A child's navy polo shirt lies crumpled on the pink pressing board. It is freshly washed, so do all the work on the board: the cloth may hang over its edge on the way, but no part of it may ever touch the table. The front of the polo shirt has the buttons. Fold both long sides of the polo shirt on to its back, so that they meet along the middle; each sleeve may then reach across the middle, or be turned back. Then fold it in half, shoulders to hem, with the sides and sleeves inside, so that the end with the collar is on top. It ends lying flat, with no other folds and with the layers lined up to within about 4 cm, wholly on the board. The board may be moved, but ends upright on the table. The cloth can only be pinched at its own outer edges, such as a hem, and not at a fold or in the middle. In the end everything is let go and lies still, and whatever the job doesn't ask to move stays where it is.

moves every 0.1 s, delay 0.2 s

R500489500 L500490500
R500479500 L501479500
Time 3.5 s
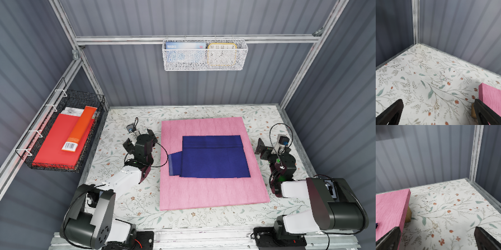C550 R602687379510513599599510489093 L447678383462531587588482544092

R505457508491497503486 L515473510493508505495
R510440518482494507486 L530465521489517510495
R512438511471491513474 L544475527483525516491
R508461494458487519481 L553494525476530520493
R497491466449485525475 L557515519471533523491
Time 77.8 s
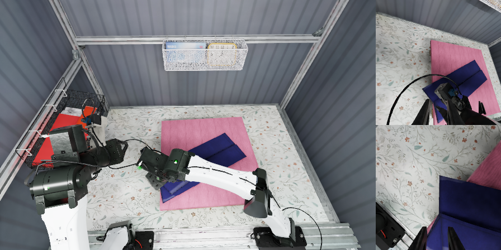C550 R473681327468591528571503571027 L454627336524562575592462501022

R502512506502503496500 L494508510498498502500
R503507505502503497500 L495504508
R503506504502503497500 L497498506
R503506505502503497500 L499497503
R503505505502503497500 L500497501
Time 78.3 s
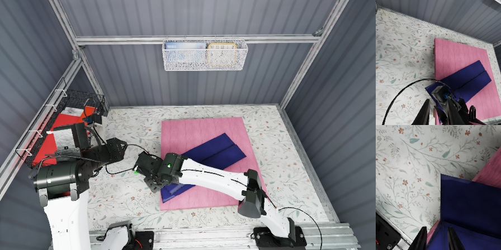C550 R473685328471592528571501570027 L452630338522565573593463505022

R503506505502502497500 L501498500
R503506503501502497500
R503506502
R502504501
hold
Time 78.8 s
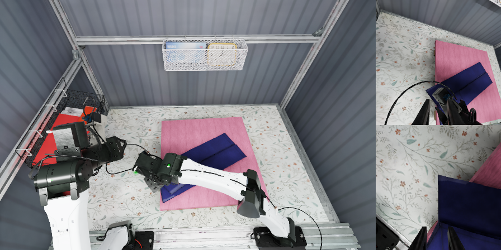C550 R473686329474592530573499569027 L452629339521564574593464505022

hold
R499498500
hold
hold
hold
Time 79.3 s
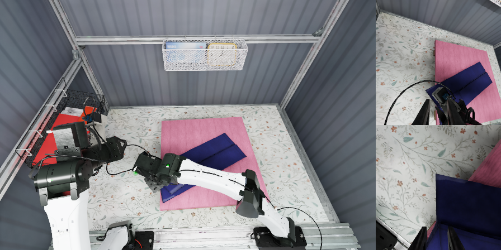C550 R473686329474592530573498568027 L452629339521564574593464505022

hold
R495508506
R491516514
R489521517
R489523518
R490516513
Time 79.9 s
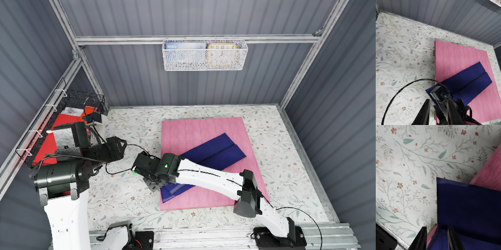C550 R472690332476592530574498568027 L452629339521564574593464505022

R489509508500498503500
R491506503500498503500
R493507502
R495507501499498501473
R496507500499498500473
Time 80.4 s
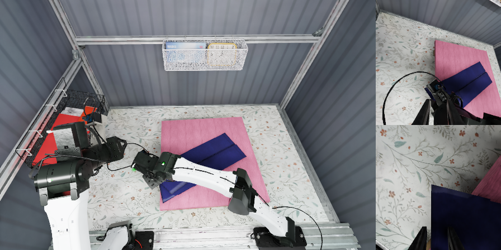C550 R470694335475592531574498567027 L452629339521564574593464505022

R497507500499498500490
R498507500499498500490
R498507500499498500490
R499507499
R500507499
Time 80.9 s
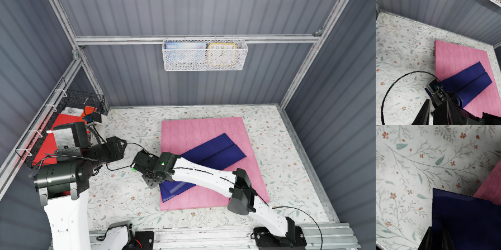C550 R469694336474591531574498567012 L452629339521564574593464505022

R502507498
R504506497498499498490
R505506497498500497490
R507506496498500496490
R507506496498500496490
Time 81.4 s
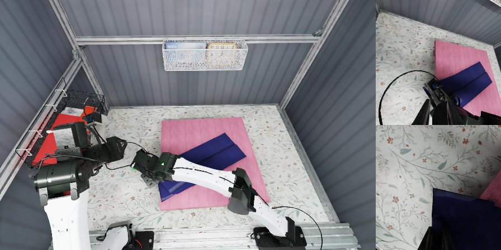C550 R467694337471590532573499568012 L452629339521564574593464505022

R507505497498500496490
R506505498499500497490
R505504498
R505504498
R505504498
R505504498
R505504499
R504503499
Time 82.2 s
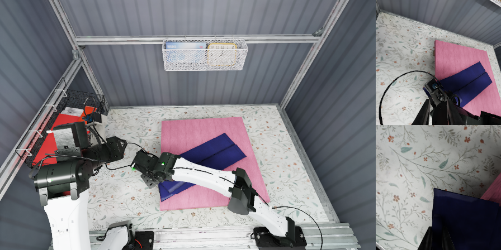C550 R467695336471591531573500568012 L452629339521564574593464505022

R504503499
R504503499
R504503499
R504503499
R504503499
R504503499
R504503499
R504503499
R506494499499501500490
R507485499498501503490
R511465499497501509490
R513445501497502514490
R517425505497504518490
R512407509499505525490
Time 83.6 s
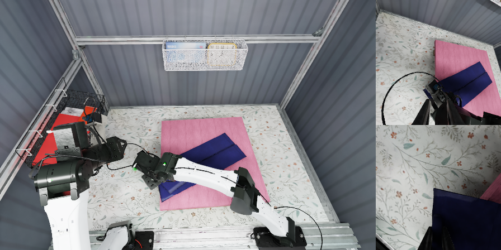C550 R471694333471592525572504569012 L452629339521564574593464505022

R509396510500505530490
R509392509501505531490
R513395511501505530490
R517400513502505528490
R522405514502504527490
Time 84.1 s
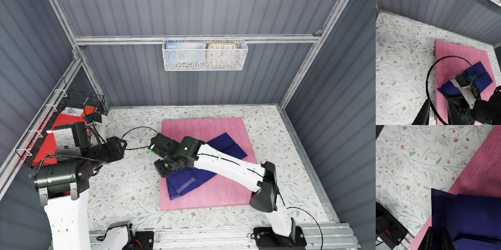C550 R481671337459589521575520562012 L452629339521564574593464505022

R527404515503504527490
R534407516503504526490
R539410517504504525490
R540417516505503523490
R539424514506502522490
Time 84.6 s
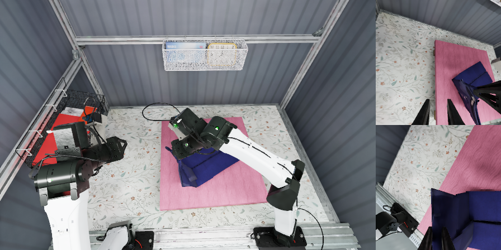C550 R496653345448583519577535553012 L452629339521564574593464505022

R527433508508499519490
R517441504510498517490
R505449500511497515490
R497452498511496514490
R496453498512497514490
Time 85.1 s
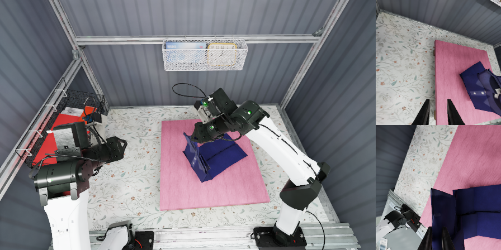C550 R510644350443580519577544546012 L452629339521564574593464505022

R495453499513497514490
R495454501513498514490
R495454501513498514490
R495456502513499513490
R494465504511499511490
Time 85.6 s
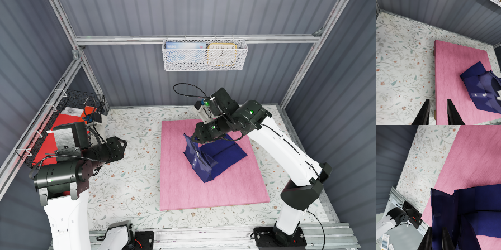C550 R510641349441579518575546548012 L452629339521564574593464505022

R493478506508500507490
R493492507504500504490
R494500506
R496504505
R497506503
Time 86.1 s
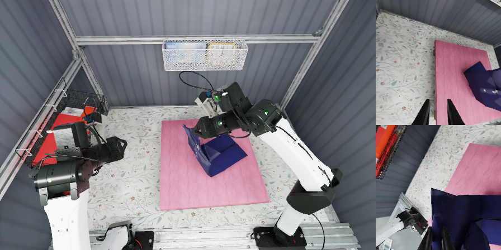C550 R509631349433570525570548553012 L452629339521564574593464505022

R498507502
R498507502
R499508502
R499507501
R500504500
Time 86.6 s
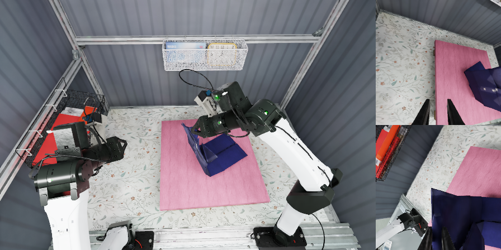C550 R509631350433569525570548553012 L452629339521564574593464505022

R501503499
R501502500
hold
hold
hold
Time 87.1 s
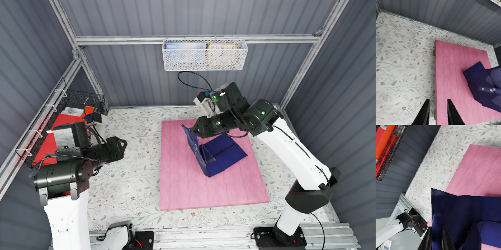C550 R509632350433570525570548553012 L452629339521564574593464505022

hold
hold
hold
hold
hold
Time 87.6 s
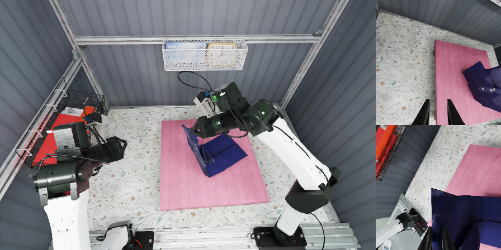C550 R509632350433570525570548553012 L452629339521564574593464505022

hold
hold
hold
hold
hold
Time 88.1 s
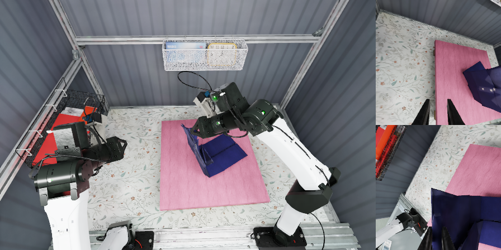C550 R509632350433570525570548553012 L452629339521564574593464505022

hold
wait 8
R508501503
R517502505500500499490
R535506511501501498490
R551508515501501496490
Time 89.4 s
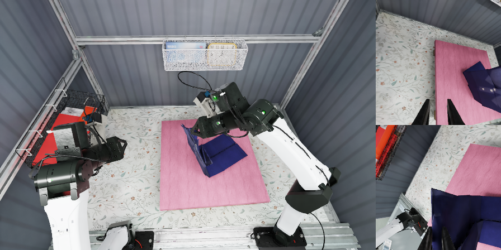C550 R510632351433570525570548553012 L452629339521564574593464505022

R560509515503501497490
R561507514504500498490
R555516511504499498490
R549521514504498498490
R542530516503498498490
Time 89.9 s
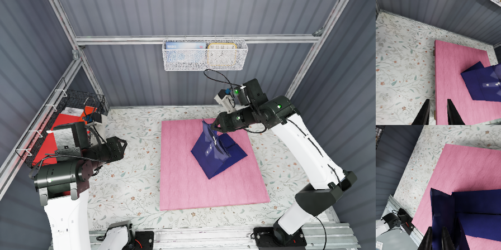C550 R533639361439574529576545547012 L452629339521564574593464505022

R538533520504498498490
R532537521504499499490
R528539522505499499490
R523541523505499500490
R519542525505500501490
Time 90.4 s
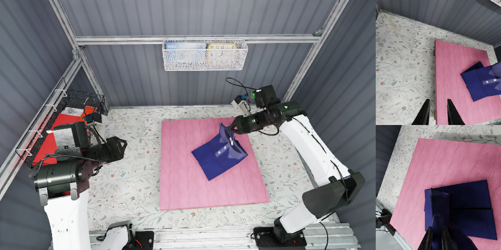C550 R550657370444578528580542542012 L452629339521564574593464505022

R513543525503500504490
R508546526500500505490
R503538521499499506490
R500527515499499505490
R498512507501498504490
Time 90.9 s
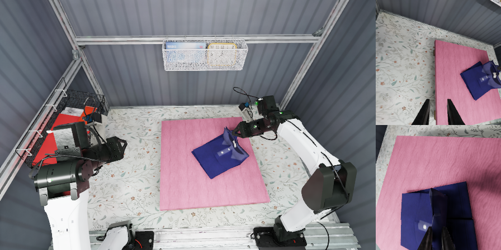C550 R557675379443577528580545540012 L452629339521564574593464505022

R499508502
R500508498
R501509497
R501509497
R501509497
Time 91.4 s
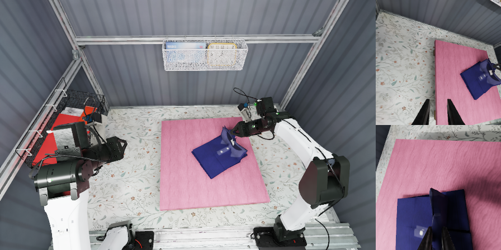C550 R556676381440574529578546542012 L452629339521564574593464505022

R501508497
R502507497
R502506497
R502505497
R502505497
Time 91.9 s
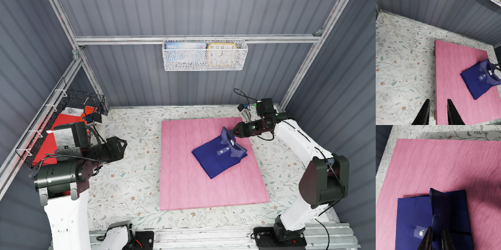C550 R555677381438573529577548543012 L452629339521564574593464505022

R502504497
R502504498
R502504498
R502503498
R501503498
R502503498
R501502498
R501502499
R501502499
R501502499
R501502499
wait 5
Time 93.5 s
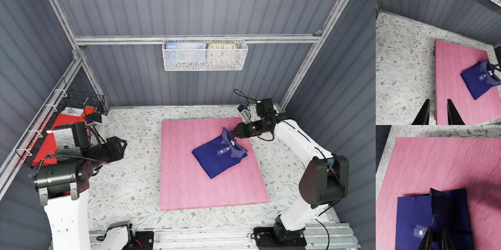C550 R556677381439574528577548542012 L452629339521564574593464505022

hold
hold
hold
R499498502
R499498503
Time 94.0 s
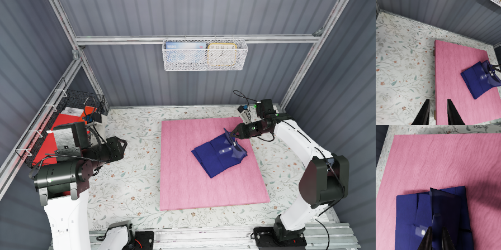C550 R556678380440575527578548541012 L452629339521564574593464505022

R499498502
R499497502
R498497502
R497495502
R496493502502499503490
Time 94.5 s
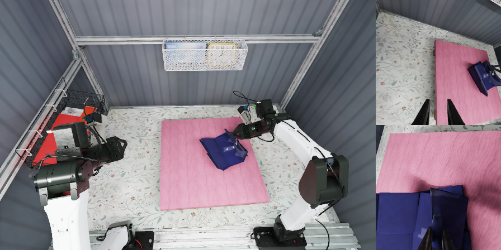C550 R557680380442577527579546540012 L452629339521564574593464505022

R496492502503499503490
R496492502503499503490
R496493502502499503490
R497493502502499502490
R498494502
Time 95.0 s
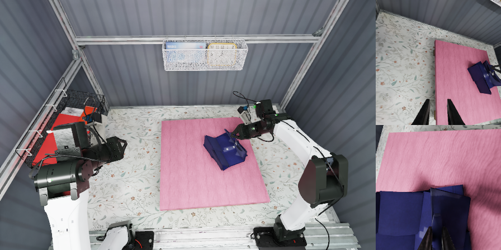C550 R557680380441576527579547540012 L452629339521564574593464505022

R499494502
R499495502
R500496502
R500496502
R501496502
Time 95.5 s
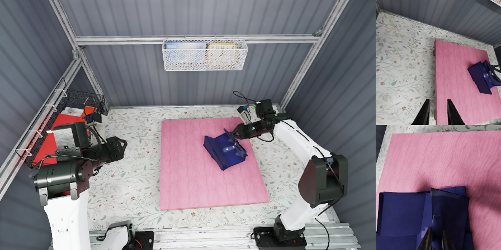C550 R556679380440575527578548541012 L452629339521564574593464505022

R499490501503497500490
R498484499504493500490
R493473495505488499490
R489466490506483499490
R482466483503484499490
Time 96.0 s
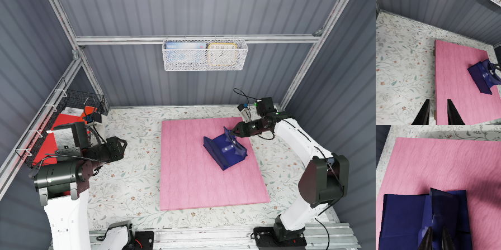C550 R556673382439574529576545546012 L452629339521564574593464505022

R476472477500487498490
R469479471496491498490
R467480470495494498490
R469480471495498498490
R471478472496501498490
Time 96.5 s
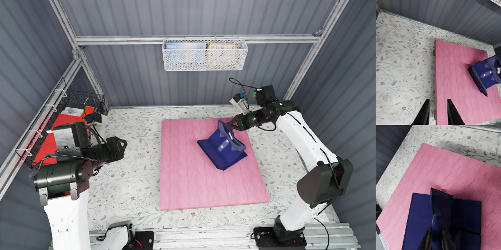C550 R546658377434571524567541561012 L452629339521564574593464505022

R471479472497502497490
R470479471498503497490
R469480471499504497490
R469482471499505497490
R472484474500505496490
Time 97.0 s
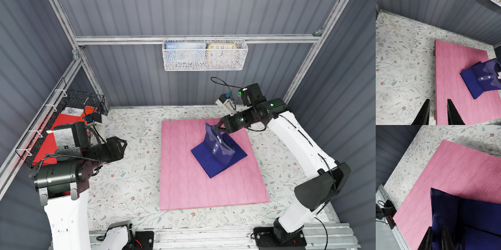C550 R531650366434573520566542563012 L452629339521564574593464505022

R474485477501505496490
R484488484501506497490
R491494490500506497490
R499499497499505497490
R502500500500504497490
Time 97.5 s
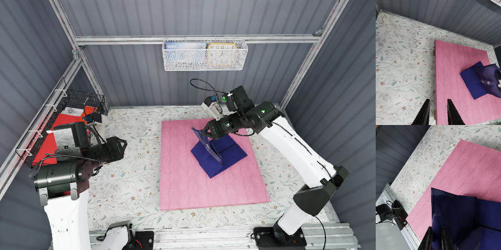C550 R518644357436574521567540563012 L452629339521564574593464505022

R503501500500503498490
R502504500499502498490
R502504500499502498490
R502504500
R501503499
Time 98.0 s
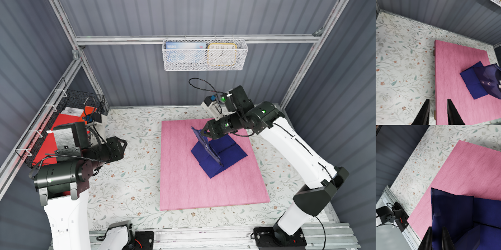C550 R519643357437574523568540561012 L452629339521564574593464505022

R501503499
R500502499
hold
hold
hold
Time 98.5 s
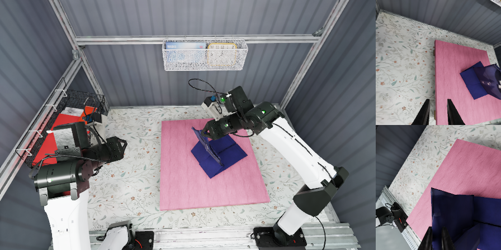C550 R519644357438575524570539560012 L452629339521564574593464505022

hold
R506503502498500503490
R511505505496500506490
R524509510492500514490
R533505516490500522490
R536502517490499527490
R531499516491497530490
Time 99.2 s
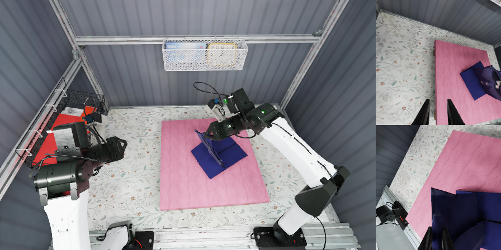C550 R527651360435574518570549551012 L452629339521564574593464505022

R525503513493495530490
R522507512493495529490
R520511512494495527490
R520513515495496526490
R519521519494497525490
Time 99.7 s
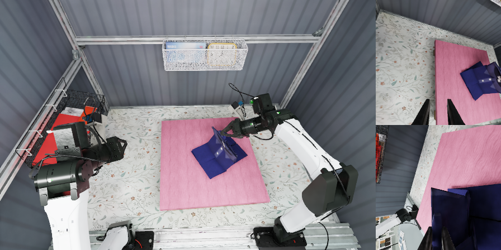C550 R542658368417554512554576536012 L452629339521564574593464505022

R519527521493497523490
R515526521495497521490
R513523520497497519490
R509518516499497515490
R506514513500497513490
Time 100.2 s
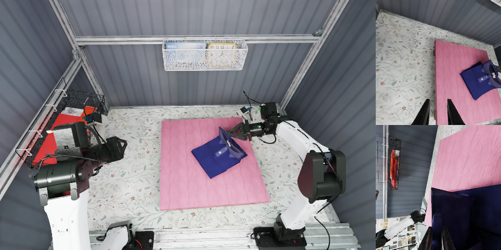C550 R550671377407536508537590524012 L452629339521564574593464505022

R504509509501497510490
R503504506502497508490
R503500503503498507490
R503497503503498506490
R502495502503499505490
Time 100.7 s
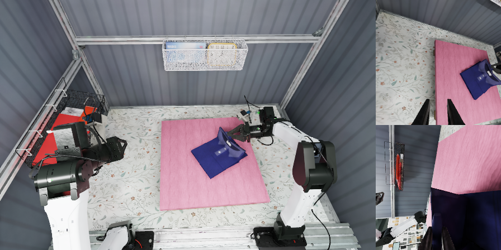C550 R551677380404529506530593522012 L452629339521564574593464505022

R502497501502499504490
R502497501501499504490
R502497500501499504490
R502498500500499504490
R502499501
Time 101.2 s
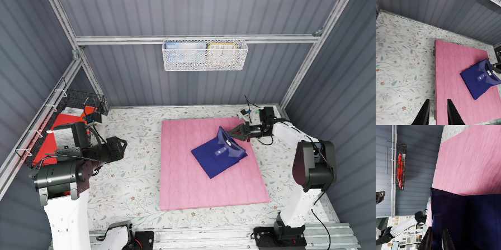C550 R552676381404527506528593524012 L452629339521564574593464505022

hold
hold
hold
hold
hold
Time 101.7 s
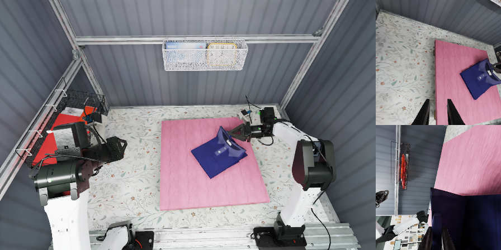C550 R552676381403524506525594524012 L452629339521564574593464505022

hold
hold
hold
hold
R502501500
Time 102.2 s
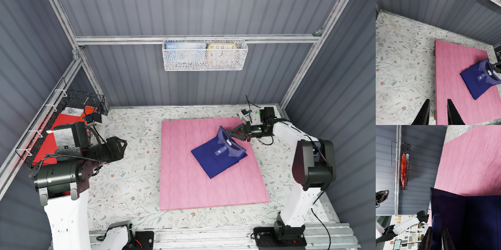C550 R552676381403524505525594524012 L452629339521564574593464505022

R503502501499501501490
R506504503498501502490
R509506505496502504490
R508507505497501504507
R505504503498501503500
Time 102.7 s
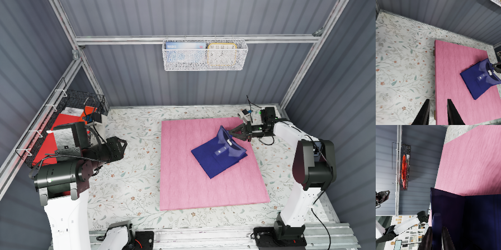C550 R554676382403523506524594523012 L452629339521564574593464505022

R503501502499500502514
R501499501500499501507
R502499502500499500505
R503500501
R510498505502500496500
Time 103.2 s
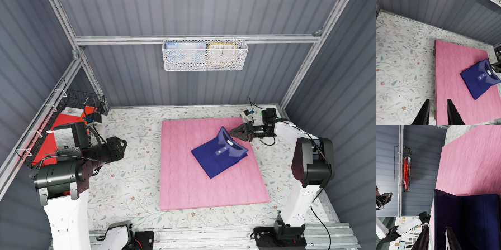C550 R555677383402521507522595521020 L452629339521564574593464505022

R517495510504500492500
R522482511510499483500
R524475506513498475500
R526466493512500470500
R529464483510503468500
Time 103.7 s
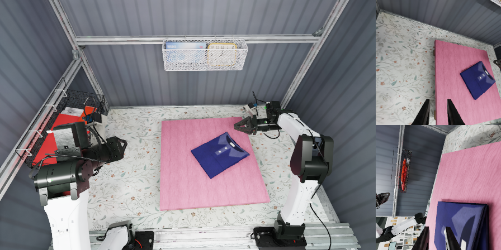C550 R562669390405530510532589534021 L452629339521564574593464505022

R539466466502512472500
R549460456500520476500
R555459447498528480500
R554465444496532483500
R550476442494536486500
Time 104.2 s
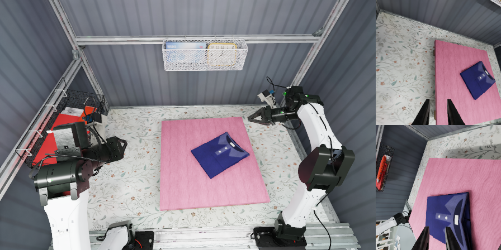C550 R576651381421554529561570536021 L452629339521564574593464505022

R548484441493538488500
R543491442493539490500
R540493443495539491500
R529500456495532494500
R522504469496525496500
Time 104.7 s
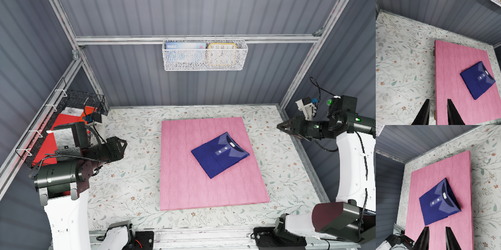C550 R593639357449563558580560504021 L452629339521564574593464505022

R515509486495516498500
R511512496495511499500
R509510500496507499500
R507508500497506499500
R506506500498505498500
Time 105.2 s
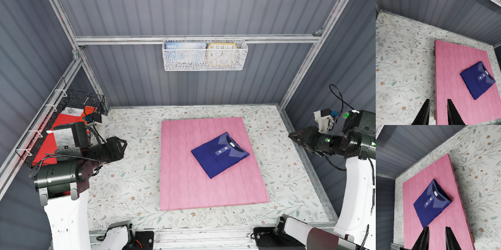C550 R597638350462566565580558488021 L452629339521564574593464505022

R506506500498504498500
R505504500499503498500
R503501500
R502499500
R501498500
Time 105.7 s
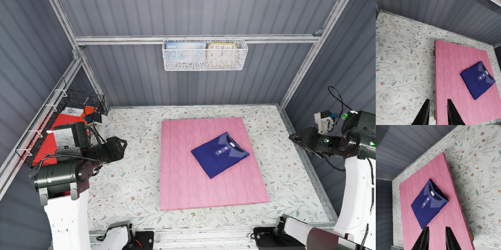C550 R599640350465568564580557483021 L452629339521564574593464505022

R500498501
hold
hold
hold
hold
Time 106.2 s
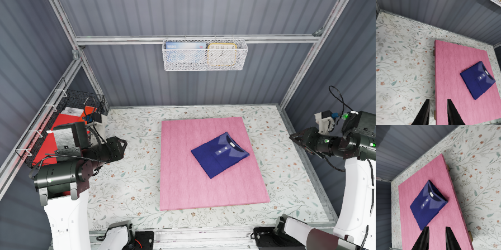C550 R599640350466568565581557484021 L452629339521564574593464505022

hold
hold
hold
hold
hold
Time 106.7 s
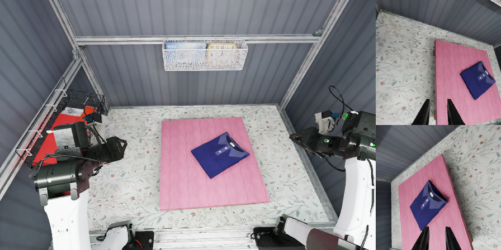C550 R599640350466568565581557484021 L452629339521564574593464505022

hold
hold
hold
hold
hold
